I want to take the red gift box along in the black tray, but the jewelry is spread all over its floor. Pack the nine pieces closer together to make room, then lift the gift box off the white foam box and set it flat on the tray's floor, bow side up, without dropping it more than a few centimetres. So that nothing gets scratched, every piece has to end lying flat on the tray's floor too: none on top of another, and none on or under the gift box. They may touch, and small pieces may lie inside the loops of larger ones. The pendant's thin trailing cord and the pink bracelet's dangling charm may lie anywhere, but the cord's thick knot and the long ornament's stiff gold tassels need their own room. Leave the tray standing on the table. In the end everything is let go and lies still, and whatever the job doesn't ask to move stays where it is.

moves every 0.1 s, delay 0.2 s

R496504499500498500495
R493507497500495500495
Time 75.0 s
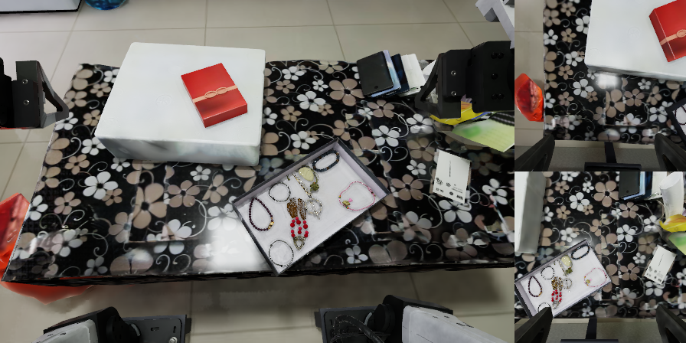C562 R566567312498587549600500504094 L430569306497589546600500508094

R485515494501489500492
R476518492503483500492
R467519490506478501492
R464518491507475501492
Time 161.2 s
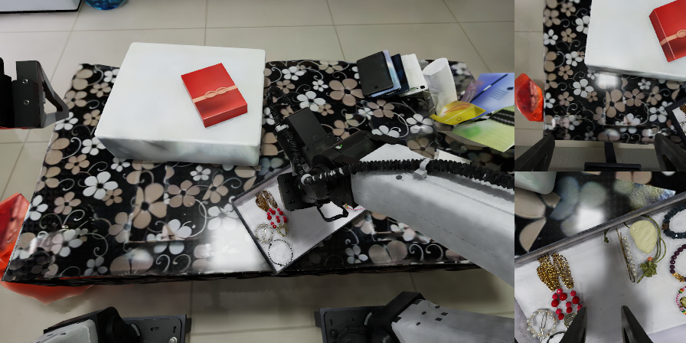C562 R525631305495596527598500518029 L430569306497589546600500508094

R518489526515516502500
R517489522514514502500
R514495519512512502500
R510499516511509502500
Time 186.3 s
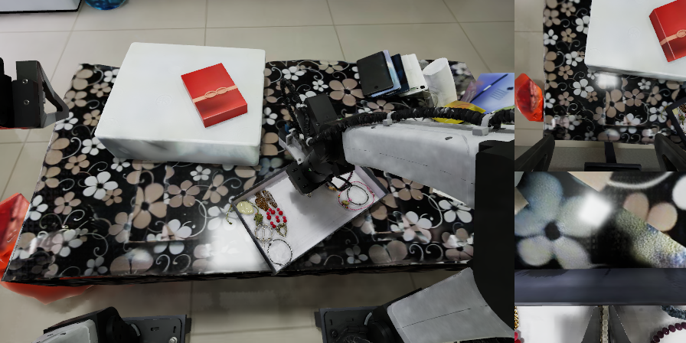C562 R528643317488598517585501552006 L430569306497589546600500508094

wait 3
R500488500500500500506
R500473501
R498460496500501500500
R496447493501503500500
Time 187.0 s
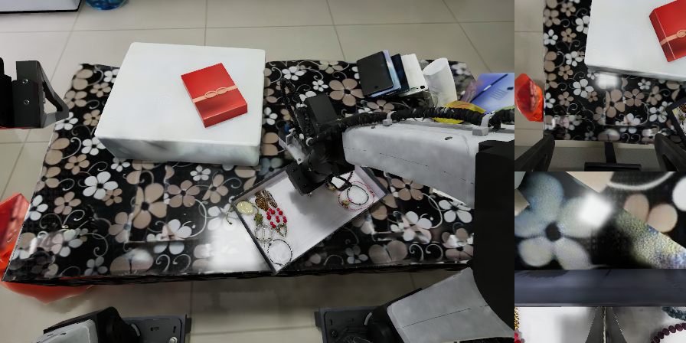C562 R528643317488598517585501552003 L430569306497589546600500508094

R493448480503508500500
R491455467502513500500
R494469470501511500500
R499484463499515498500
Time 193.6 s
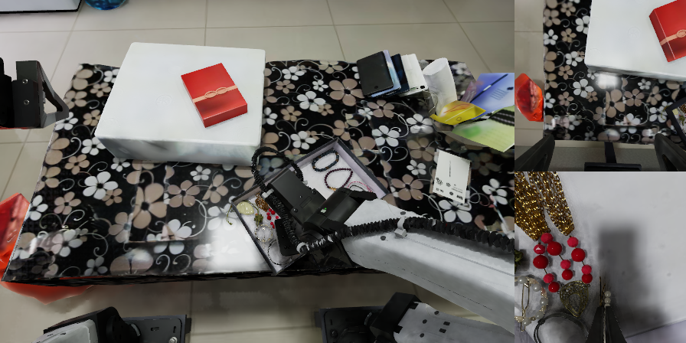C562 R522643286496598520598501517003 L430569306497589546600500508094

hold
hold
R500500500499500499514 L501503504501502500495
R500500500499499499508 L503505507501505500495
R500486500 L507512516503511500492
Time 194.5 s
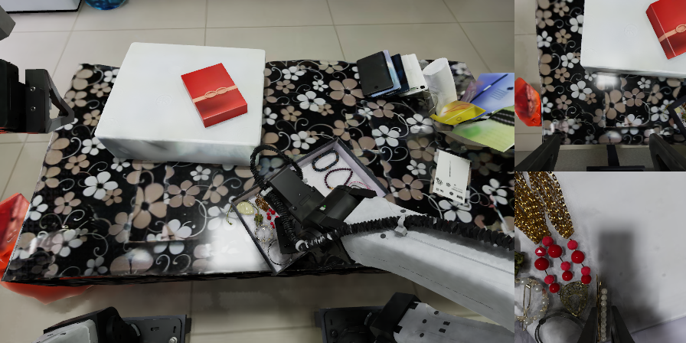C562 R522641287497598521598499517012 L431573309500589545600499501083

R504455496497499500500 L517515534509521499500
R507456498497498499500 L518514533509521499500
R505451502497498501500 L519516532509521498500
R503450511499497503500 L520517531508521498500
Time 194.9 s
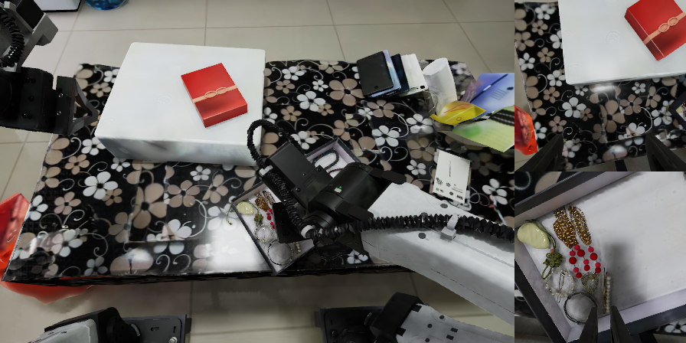C562 R520627289495597523598501518012 L435579316510587549598499483077

R502454516499495505500 L521517530508521497500
R500459519498494506500 L521516530508522497500
R499471511497494504500 L517512524507517497500
R495481516497492505495 L518513523507517497500
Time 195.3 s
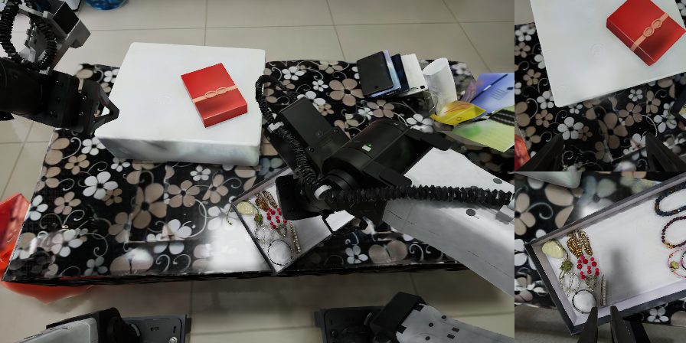C562 R520613296492596527598503518012 L439584323520584551594498466077

R493487522497491506495 L520514523507519497500
R492485533498491508495 L523518526507521496500
R490485525500492508500 L518515520505517497500
R486487527502491510500 L519515519506517496500
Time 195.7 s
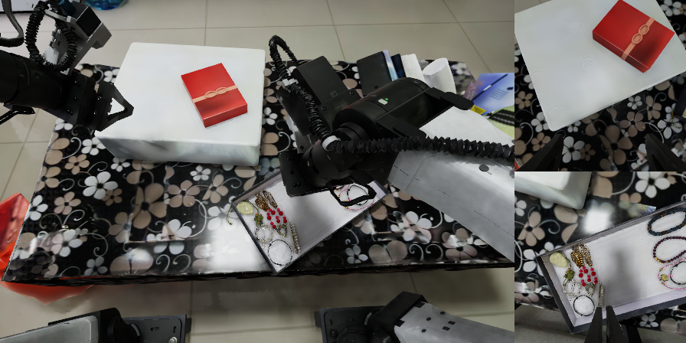C562 R521609304489596525597506522002 L443588329529581551588498453077

R482489532503490511500 L521514520506518496500
R480489544504491513500 L524518523506520495500
R477488549505490514500 L525521524505521494500
R475487549506489515500 L525518525507522494500
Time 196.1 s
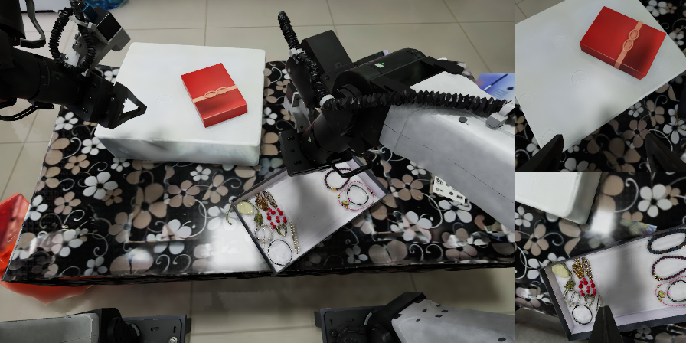C562 R520608312483596523596510527000 L447593334538579549581498441077

R475486549506489515500 L525513526508522494500
R474486548506489515500 L525508527510522494500
R473486548506489515500 L525506527510522493500
R473486547506489515500 L525507525509521493500
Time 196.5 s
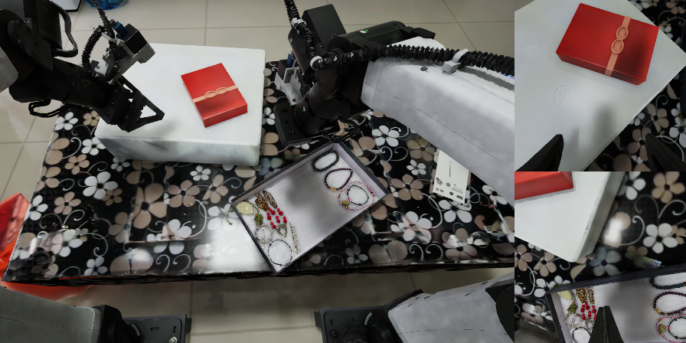C562 R515609326474594524593517533000 L452602340549577541569495428077

R472486547506489515500 L523506522508519493500
R472486547506489515500 L521505517507517494500
R472486546506489515500 L519503514506515494500
R472486544505489515500 L516503510504512494500
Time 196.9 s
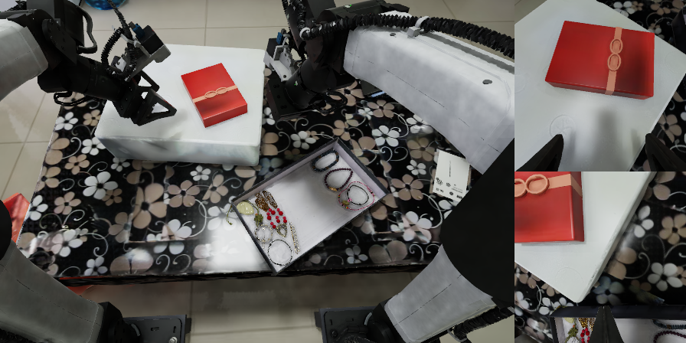C562 R510609341464590524588524541000 L457606347558573536556496417077

R474486539505490514500 L513505506503509495500
R476487533504490513500 L511506501501507495500
R480489524502491511500 L510505501501506496500
R483490518501492510500 L509504501500505496500
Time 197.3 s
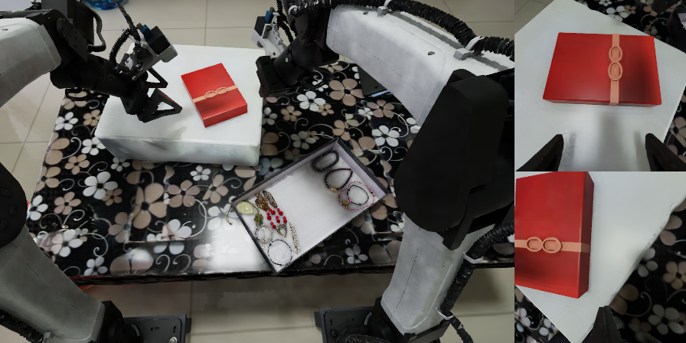C562 R503608355454585526582530548000 L459608350562571534549499413077

R487492512499493509500 L509504501500504496500
R489493508498494508500 L509503501500504496500
R491493506498495507500 L509501501500504496500
R491494504498495507500 L509501501500504496500
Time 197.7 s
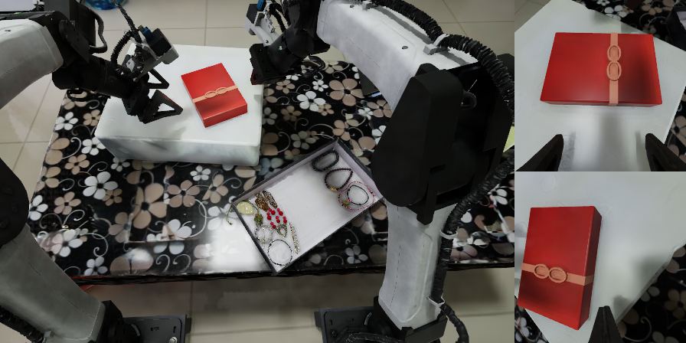C562 R499607362448581526578533553000 L460608350563570533548499412077

R492494504498495506500 L508502501500504496500
R493494502498496506500 L508501501500504495500
R494496501498496506500 L508501501500503495500
R495498500497496506500 L508501501500503496500
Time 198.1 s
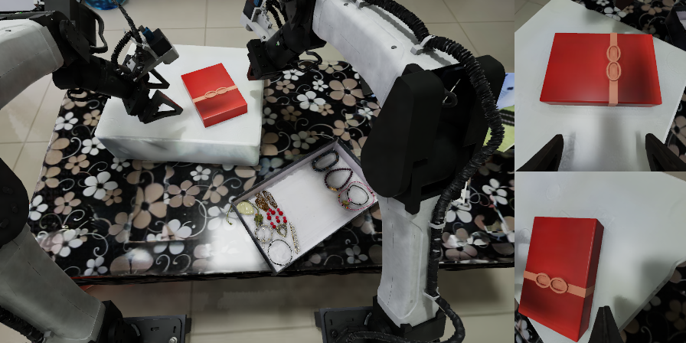C562 R497607365446580525576534555000 L460608350563570533547499412077

R495498500497496505500 L508501501500503496500
R496497500498497505500 L508501501500503496500
R497495498498497505500 L507501501500503496500
R497494497498497505500 L507501501500503496500
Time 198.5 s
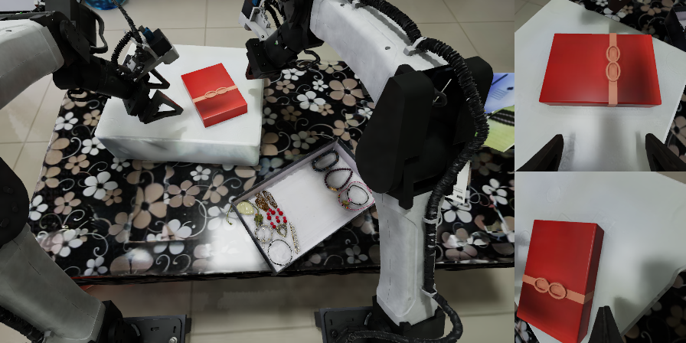C562 R496608366445580524575535556000 L460608350563570533547499412077

R497494497498497505500 L507501501500503496500
R497494497498497505500 L507501501500503496500
R497494498498497505500 L507501501500503496500
R497494498498497505500 L507501501500503497500
R498495498499498504500 L505500501500502498500
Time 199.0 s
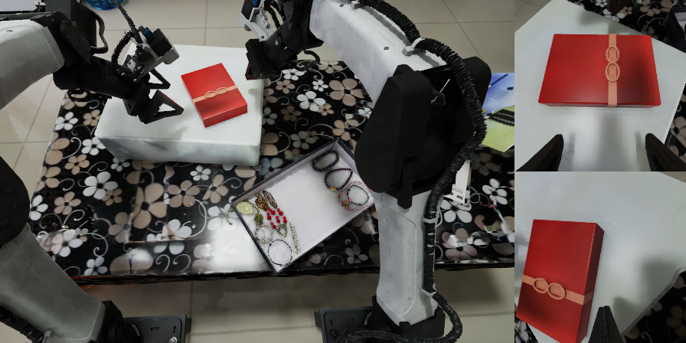C562 R496608366445580524575535556000 L460609350564570532547498411077

R497497498498498504500 L503498501
R497497498498498503500 L502497501
R497497498498498503500 L501498501
R498497498499498503500 L501498500
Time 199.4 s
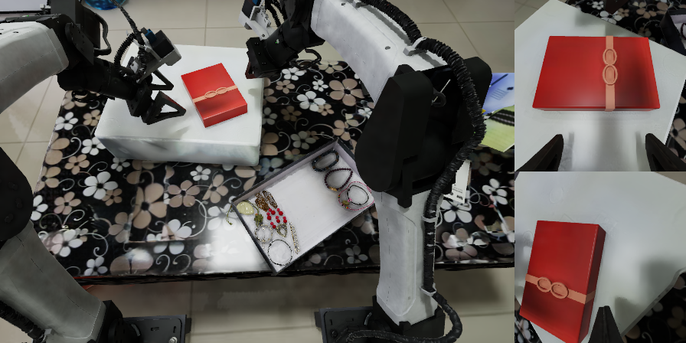C562 R496607366444579523574536556000 L461609350566569531545497411077

R498497498499498503500 L501498500
R498497498499498503500 L501498500
R498497498499498503500 L501498500
R498497498499498503500
R498497498499498503500
R498498498499499503500
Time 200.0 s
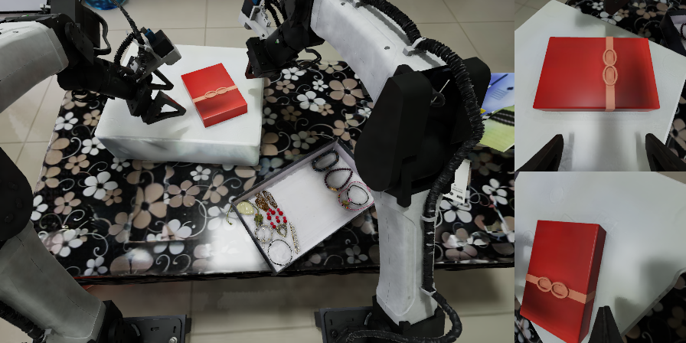C562 R496607366443579523574536557000 L462609350566568531545497411077

R498498499
R499499499
hold
hold
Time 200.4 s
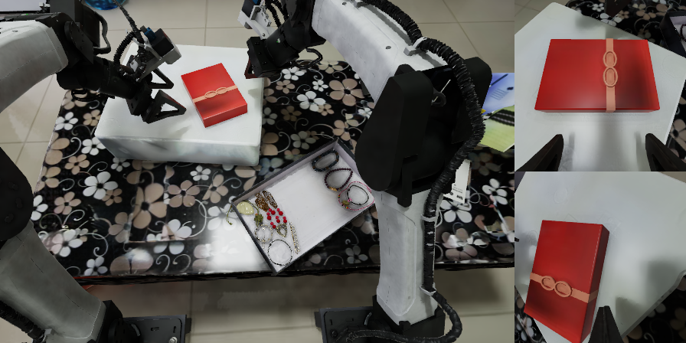C562 R496607366442578522573538557000 L462609350566568531545498411077

hold
R492503499499498501500 L502506501499499499500
R484506498499497501500 L504512503498498498500
R479511503500498501500 L504521505498498500500
R479514507501499502500 L503528507498497501500
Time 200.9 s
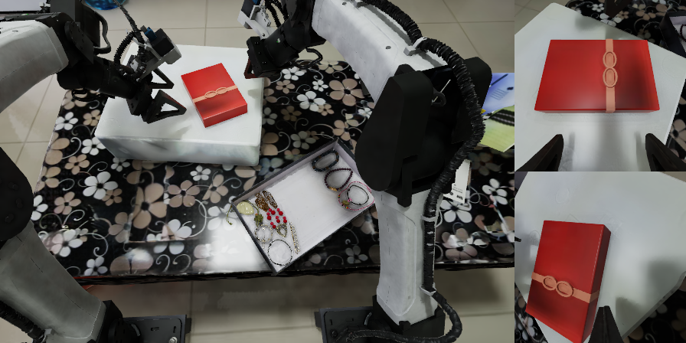C562 R496607366441578521572539557000 L462609350566568531545498410077

R480511508 L501529506497497502500
R484509508502500502500 L500525504497496502500
R488507507 L498520503497496502500
R489507506 L497518502498496502500
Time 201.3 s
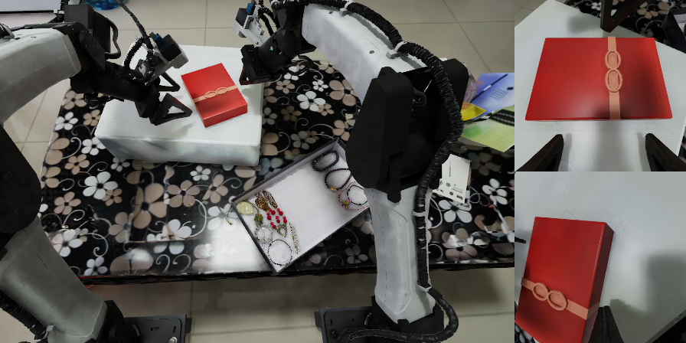C562 R493612366441579518571540557000 L464613352567568531544498410077

R489508504501501501500 L496518502497496502500
R490510501 L496519500497497502500
R491509500 L496517499496497502500
R491508501 L496515498497497503500
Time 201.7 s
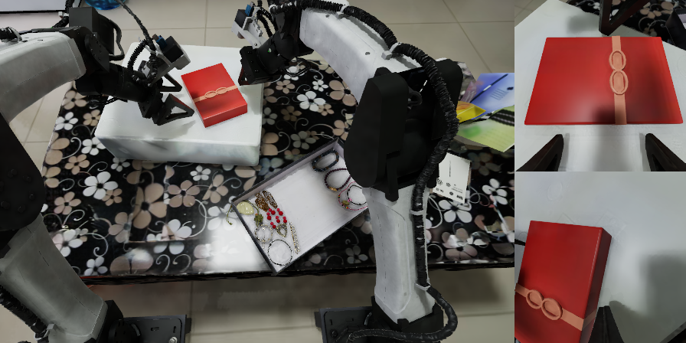C562 R492613367440578520571540558000 L465614354567567532544498410077

R496504502501500500500 L498510498498498502500
R500501504 L500506498499499501500
R500501504 L500506498
R498500503 L499506499
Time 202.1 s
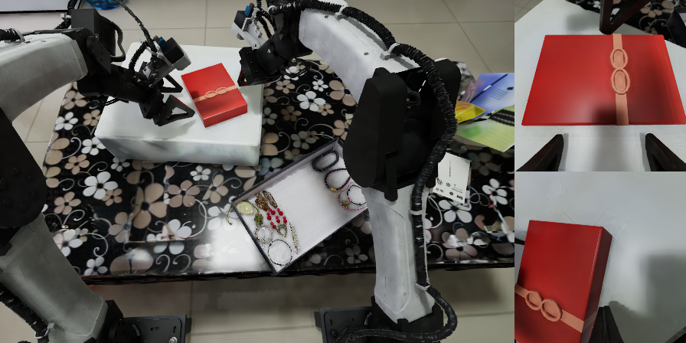C562 R492614367440578519571540558000 L465615354567567531544498410077

R497500502 L498506499
R497500502 L498506499
R497500502 L498506499
R497500502 L498506499
R497500502 L498506499
R497500502 L498506499
R497500502 L498506499
R497500502 L498506498
R498499502 L498505498
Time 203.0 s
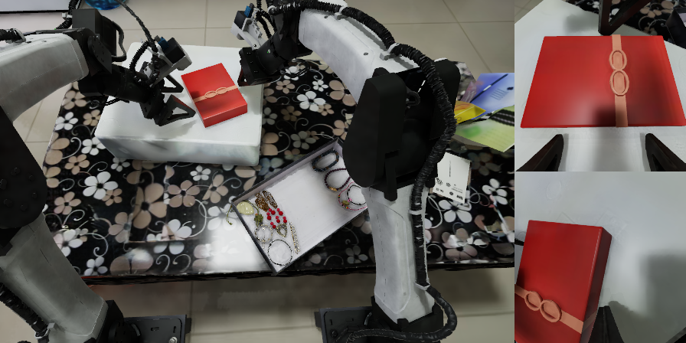C562 R492614367440578519571540558000 L465615354567567531544498410077

R499499502 L498503499
L498502500
L498502500
L498501500
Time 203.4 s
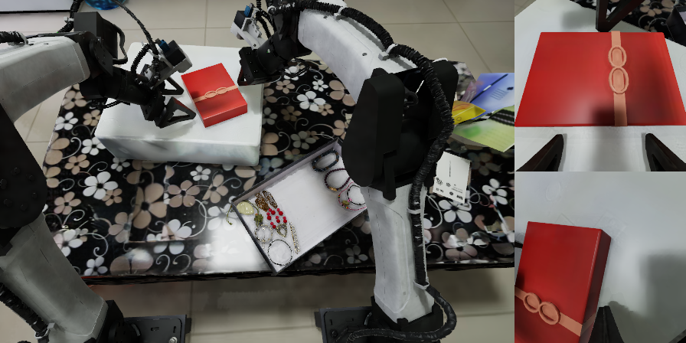C562 R491614368440578520571540558000 L465616353567567531544497410077

hold
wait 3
R493496497502499500500 L503499499500500501500
R485494493502497500500 L507497498500501501500
R482493490501496500500 L510495498501502500500
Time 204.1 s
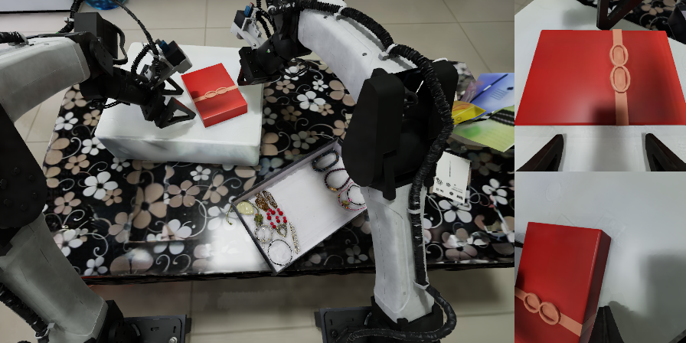C562 R491614368440578520571540558000 L465616353567568531545497411077

R481493489501496501500 L511494499502503499500
R482493488500496502500 L511492500503503498500
R479494484499495503500 L514490501504504497500
R484488487499495504500 L514486504505503498500
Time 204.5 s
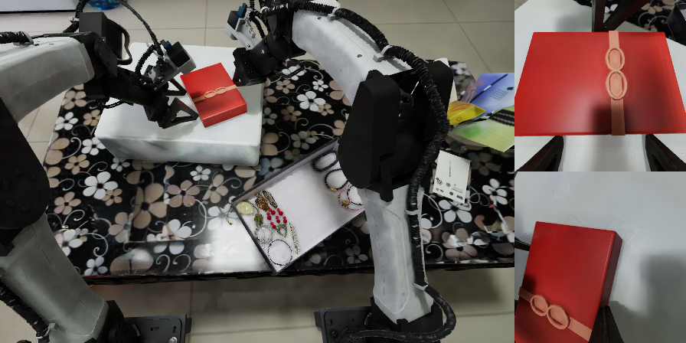C562 R488614367440578519570540560000 L466617353566568530544497410077

R490483490499495505500 L515482507505502499500
R502476492499495505500 L526475509506502498500
R513473493499496505500 L536468511506503498500
R508470482497496505500 L533460501506503498500
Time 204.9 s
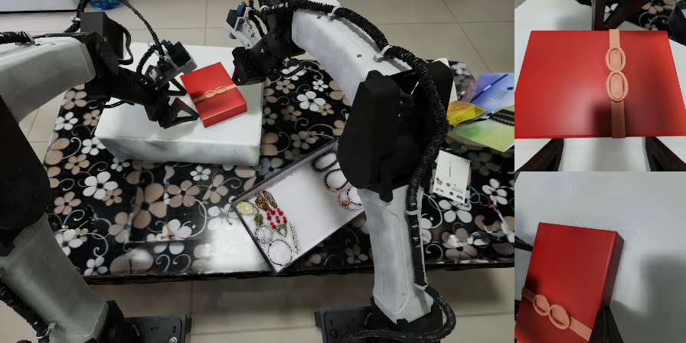C562 R488612367440577519569539560000 L467617353566569530545497411077

R498467469495496504500 L525454491506503497500
R489465463498496504500 L513456481506502496500
R487461462502496504500 L509456475506502496500
R487463466503497504500 L510463478505503496500
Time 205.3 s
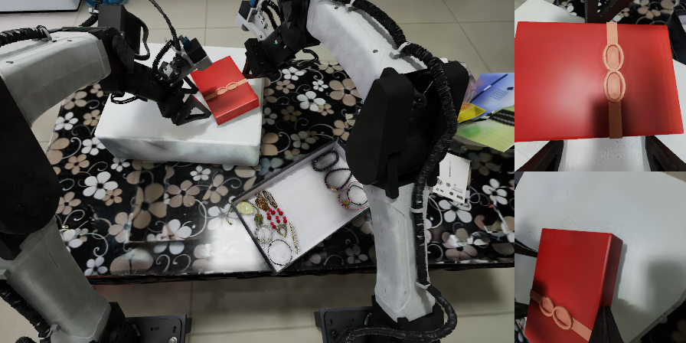C562 R494609368440578519570540559000 L473614353564571529545497411077

R486467471504497504500 L510470484506503496500
R486475472503497504500 L510475487507503496500
R487480470502497504500 L510477487507503496500
R487478476502498504500 L510474493509503496500
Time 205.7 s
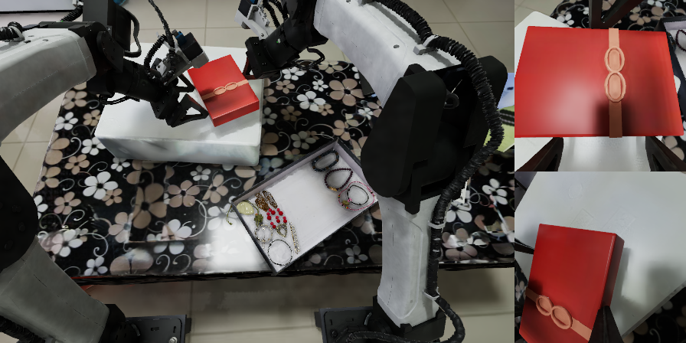C562 R495604361440577519570539560000 L473609347564570530545498411077

R487475480503498504500 L510471498511503496500
R485476481503498504500 L511471500511504496500
R484477479502497505500 L513472501511504496500
R482478478501496505500 L514472502511505495500
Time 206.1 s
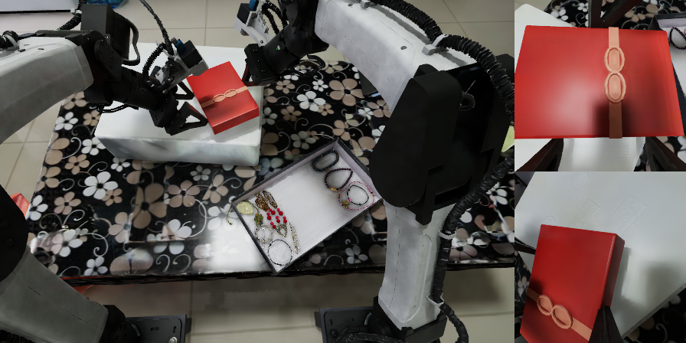C562 R494605357440578519569539561000 L473609343564571530545496411077

R479477477500495506500 L516471503512505495500
R479477477500495506500 L516470504512505495500
R480477478500495506500 L516470504512505495500
R480477478500495506500 L516470504512505495500
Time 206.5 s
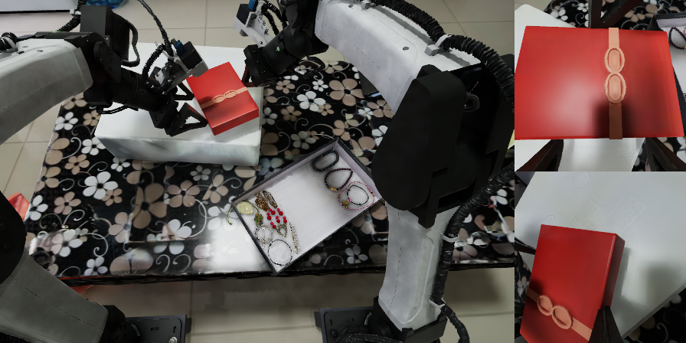C562 R494605357440578519569539561000 L473609343564570530545497411077

R480477478500495506500 L516470504512505495500
R480477478500495506500 L516470504512506495500
R480477478500495506500 L515470504512506495500
R481479478500496506500 L516469504512506495500
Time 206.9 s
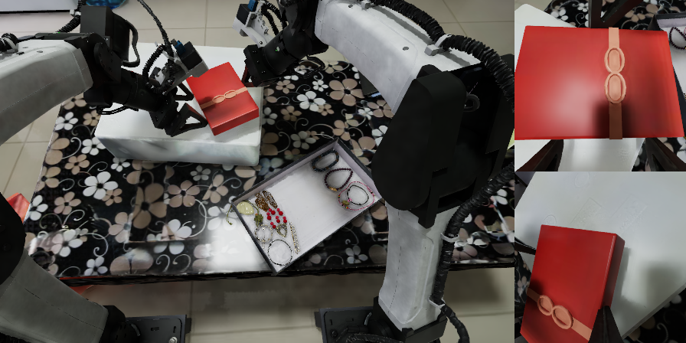C562 R494605357440578519569539561000 L473609343564570530546497411077

R481482478499495506500 L516469504512506494500
R481485479498495505500 L516469504511506494500
R482487479498495505500 L516469504512506494500
R482487479498495505500 L516469504512506494500
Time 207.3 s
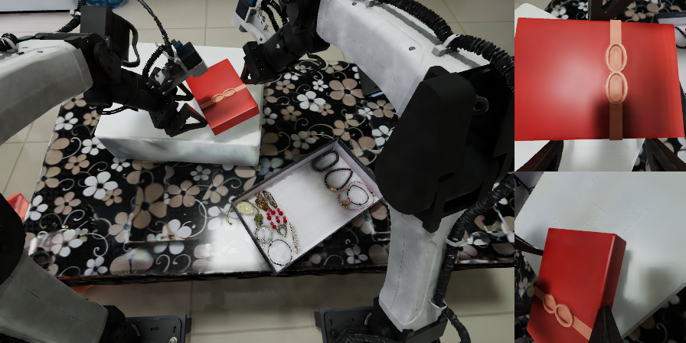C562 R494602357439577521569538562000 L473610343564571530546497411077

R489486480499495506500 L517474496507504497500
R495485480500495507500 L517480489502502499500
R505488472498495509500 L526479480500501501500
R513489466496495512500 L534475475499501503500
R521489462495495513500 L542471474501501502500
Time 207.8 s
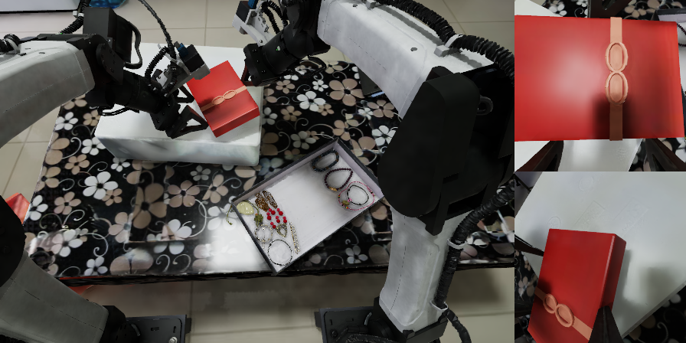C562 R494603355439577521569538562000 L474611341562573529546496411077

R522489461496495513500 L544468477504500501500
R516488465497494511500 L538470482506499499500
R514490462498493509500 L536472483507498496500
R515490459498493507500 L537473483508499494500
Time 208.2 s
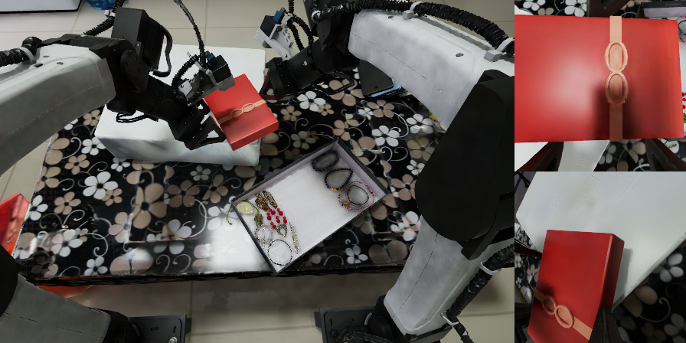C562 R505605347436575517568545558000 L484609332555580525547495412077

R519492455496494505500 L540474483509499493500
R522490455497495505500 L544472485511499492500
R524491454498495504500 L546471485513499490500
R521492456498495504500 L542470488513499490500
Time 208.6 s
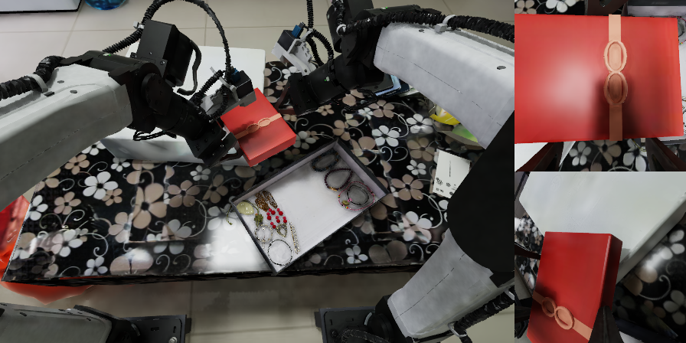C562 R512605339434574515566547559000 L492610323552582524550493414077

R521493456498495503500 L542469489513499489500
R522494456498495503500 L544467490514498488500
R520496456497496503500 L542467491514498488500
R523499455496496502500 L543466491514498487500
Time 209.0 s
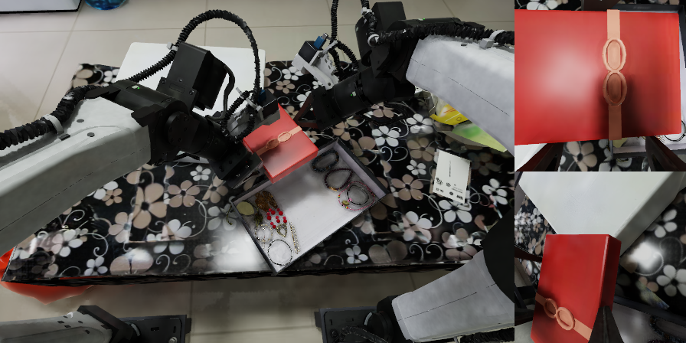C562 R521605331435575515566544561000 L502611314552582525552494415077

R524502455496496500500 L544466492514497487500
R523504456495497500500 L542466494513497487500
R522509458497497499500 L541470494513497486500
R521514461499497499500 L540474494514497485500
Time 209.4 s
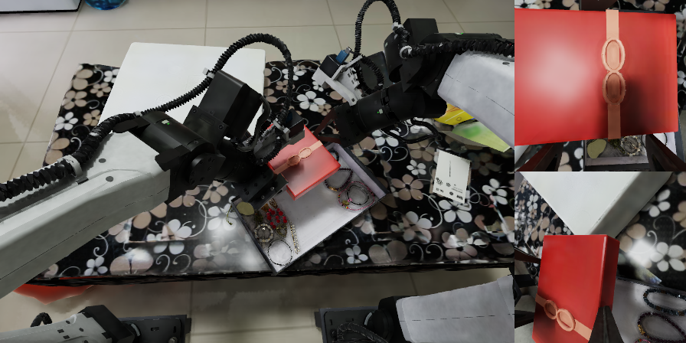C562 R530606323437576516566542562000 L511612305552581527553494416077

R517520464499498498500 L535484498513497486500
R512522470 L531488504512497486500
R507520477 L526488511512497487500
R505515482500499499500 L524483516513497487500
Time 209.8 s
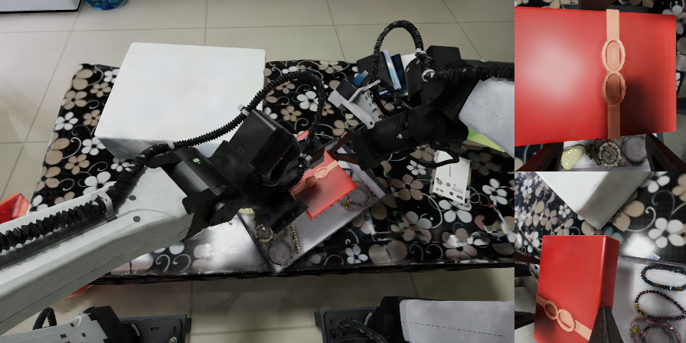C562 R537610315438577516567540563000 L518617297552581528554494416077

R505514483 L524483518513498487500
R504514483499501498500 L524484518513499487500
R504515482 L523484517512499487500
R503514482498501498500 L522483516512499488500
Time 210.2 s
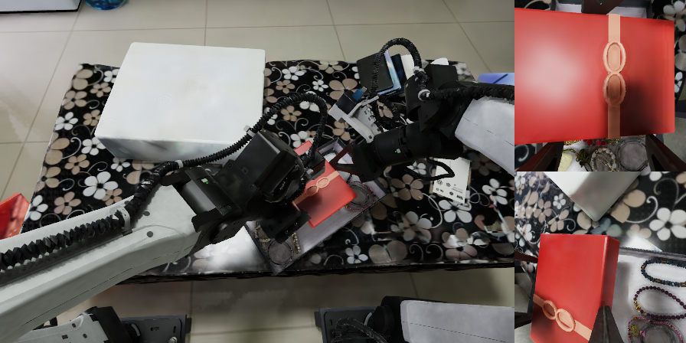C562 R538615313439578517566538565000 L519621295552580529555494417077

R503510483497501499500 L522478518512499488500
R501508482496501499500 L523473519513499487500
R500507480495502500500 L524471520514499486500
R498508477493502501500 L525470520514500485500
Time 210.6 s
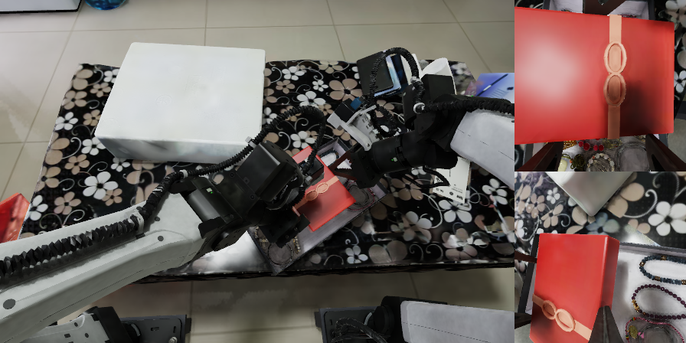C562 R539618312441578519567535565000 L520624294553580530556494417077

R497509475492503501500 L526468521515500485500
R496507477492502502500 L526467521514500485500
R496505480493502502500 L526466519514501486500
R495502483494501503500 L526466517513502486500
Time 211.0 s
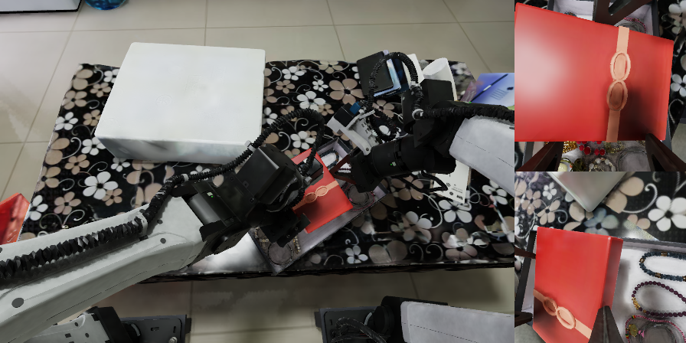C562 R539620311442579519568534565000 L520625295553578532557495418077

R495502482494501503500 L526466516513503486500
R495502482494501503500 L526466515512503486500
R495502482494501503500 L526466515512503486500
R495502482494501503500 L526466515512503486500
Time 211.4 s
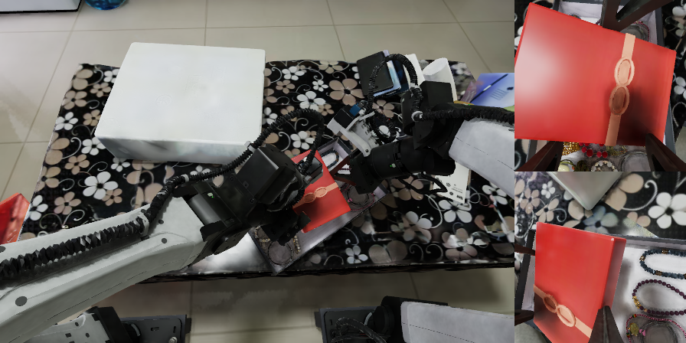C562 R539621310443580519569534564000 L520625296553578534559495419077

R495502482494501503500 L526466515512503486500
R495502482494501503500 L526466514512503486500
R495502484494501503500 L526466514512504486500
R495501485494501503500 L527466514512504486500
R496501487495500503500 L527466514512504486500
R496500488495500503500 L528465514512504486500
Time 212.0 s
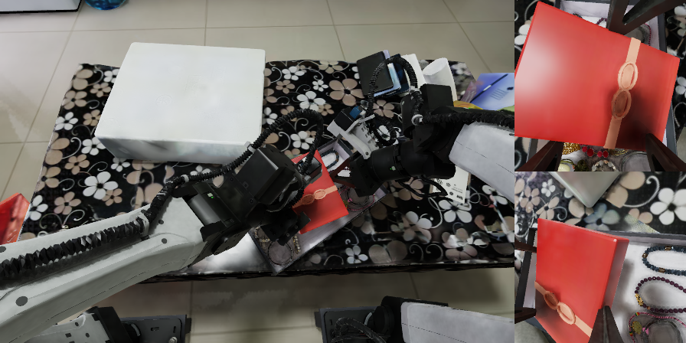C562 R539621309443580519569535563000 L520625296553578534559496419077

R496500488495500503500 L528465514512504486500
R494500487495500503500 L529464513512505485500
R493499486495499504500 L531464511512506484500
R494499489495498504500 L533464509511508484500
R494500492496496504500 L534465507511510484500
R493500493495494506500 L532467509511511484500
R491501494495492508500 L530469510511512484500
R492502495495491508500 L530469510512514484500
R493501497496491508500 L531468510513515484500
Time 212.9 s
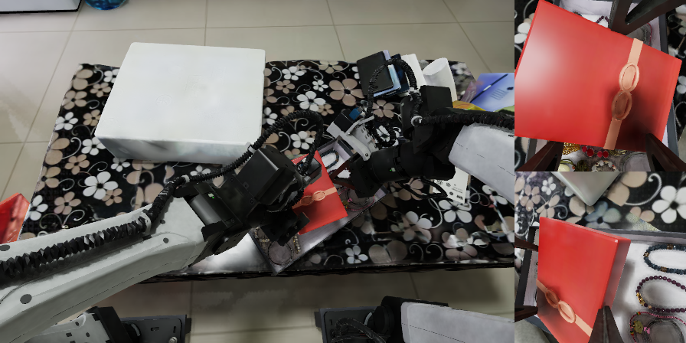C562 R539622309442580517568535564000 L520626296552578534559495419077

R495500498496491507500 L533467509513516484500
R495501498496491507500 L534467509513516484500
R495500498496492507500 L533467509513516484500
R495500496496493507500 L533466509513515484500
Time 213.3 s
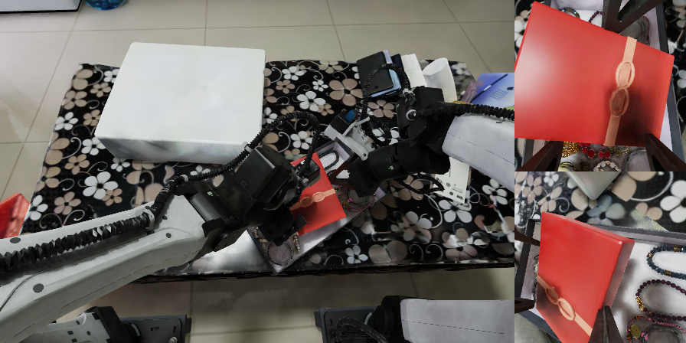C562 R540624309441580512563537568000 L520628296554579531555495416077

R494497495496494507500 L532465510513513484500
R493496494495496507500 L531464511513511484500
R492495493495497507500 L531463511513510484500
R492495492494498507500 L530464512513510484500
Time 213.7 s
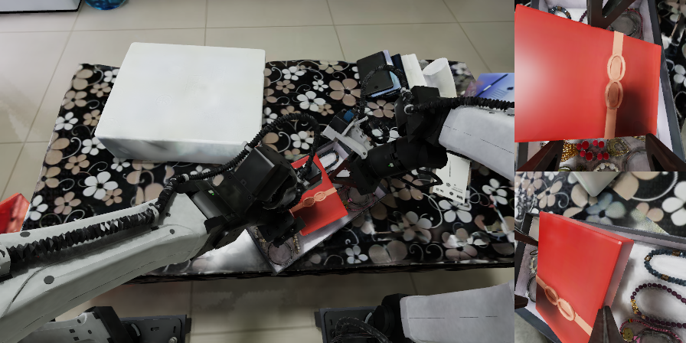C562 R540625310440580509560537571000 L520629295555579527550495414077

R492496492494498507500 L530464512513509484500
R492496492494499507500 L530463512513509484500
R492496491494499507500 L530464512513509484500
R492496491494499507500 L530463512513509484500
